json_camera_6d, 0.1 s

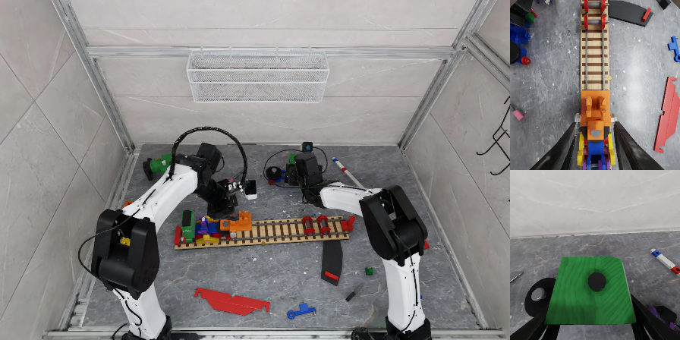R 163 -5 1037, -1 -32 95, 100 4 3, 76. L -61 120 856, 49 53 69, 6 77 -64, 46. Camera 888, 1 -64 -77
{"right": {"position": [0.163, -0.005, 1.037], "rotation": [0.045, -0.946, -0.320, 0.999, 0.039, 0.026], "gripper": 0.076}, "left": {"position": [-0.061, 0.120, 0.856], "rotation": [0.867, -0.358, -0.347, 0.061, 0.768, -0.638], "gripper": 0.046}}

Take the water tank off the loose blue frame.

{"right": {"position": [0.162, -0.011, 1.035], "rotation": [0.066, -0.937, -0.343, 0.998, 0.057, 0.036], "gripper": 0.065}, "left": {"position": [-0.060, 0.120, 0.856], "rotation": [0.867, -0.358, -0.346, 0.062, 0.767, -0.638], "gripper": 0.046}}
